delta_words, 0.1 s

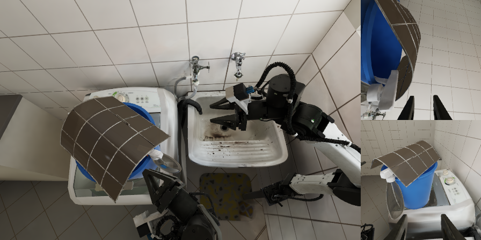R 58 463 252, -98 18 6, 6 0 100, 45. L -123 442 72, -77 -5 64, -10 -98 -19, 25. Camera 1217, -9 89 45, 100 10 0

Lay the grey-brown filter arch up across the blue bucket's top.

R right 0 open 1 L left 7 up 6 near 11 tipaway 1 ccw 1 tipright 1 open 1
